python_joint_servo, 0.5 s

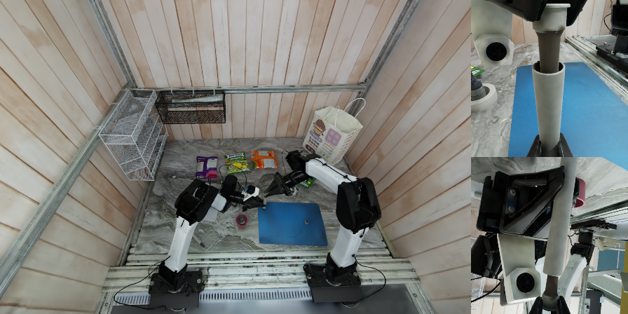R joints 15 108 80 -64 -60 80, 294 -78 167, -24 84 -49, -93 -34 -12, 13. L joints -32 131 60 51 72 19, 294 -67 69, -26 -96 -11, -97 26 1, 13. Camera -117 61 905, 64 -1 -76, -3 -100 -2
right.servo_j([0.257, 1.878, 1.404, -1.113, -1.042, 1.401])
right.gripper.move(0.013)
left.servo_j([-0.556, 2.294, 1.044, 0.895, 1.253, 0.340])
left.gripper.move(0.013)

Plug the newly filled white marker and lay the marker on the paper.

right.servo_j([0.257, 1.890, 1.372, -1.069, -1.037, 1.399])
right.gripper.move(0.000)
left.gripper.move(0.000)
